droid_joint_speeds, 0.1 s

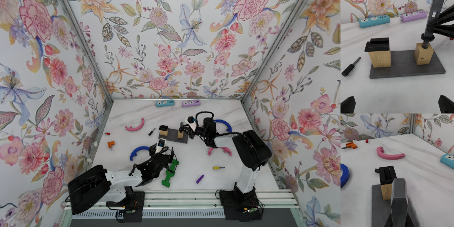R joints 24 107 48 42 -40 -12, 383 -15 122, 41 88 -24, 91 -42 1, 10. L joints -58 72 17 27 -40 -18, 253 100 109, 91 -24 -34, -26 -97 0, 94. Camera -128 70 892, 63 -1 -77, -1 -100 0

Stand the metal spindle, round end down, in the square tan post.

[0.00, 0.07, -0.04, 0.16, -0.01, 0.00, 1.00, 0.00, 0.00, 0.00, 0.00, 0.00, 0.00, 0.00]
